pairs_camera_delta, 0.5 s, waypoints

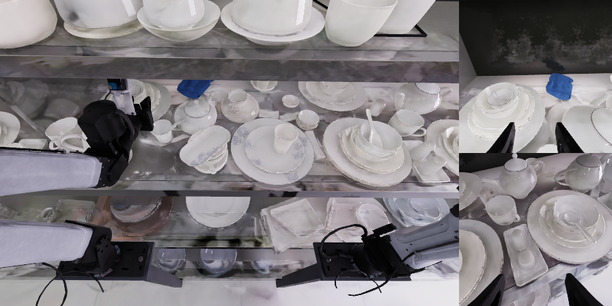R 627 10 485, 33 -28 90, 91 35 -22, 66. L -252 -147 576, -1 -75 66, 100 3 4, 44. Camera 566, 1 -58 -81

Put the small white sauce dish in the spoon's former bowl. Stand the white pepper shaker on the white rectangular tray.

R: position x=-1 y=+0 z=+1 rotation rx=-0.1 ry=-0.9 rz=+0.1 grip=+1 | L: position x=+2 y=+31 z=-3 rotation rx=-1.6 ry=-0.4 rz=-1.5 grip=+1
